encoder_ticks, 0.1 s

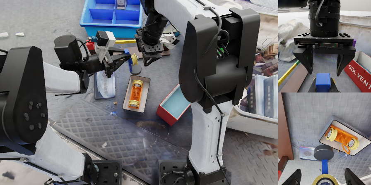R joints 15 127 110 -73 -12 87, 405 -16 186, -6 21 -98, -95 -31 0, 67. L joints 6 107 39 48 71 20, 379 45 233, 40 -91 -11, -92 -40 -2, 16. Camera 56 4 659, 39 0 -92, -1 -100 0
2222,3496,3303,1212,1906,3038,67,2114,3263,2490,2589,2860,2277,16

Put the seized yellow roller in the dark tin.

2221,3483,3301,1213,1905,3036,66,2114,3263,2490,2589,2860,2277,0
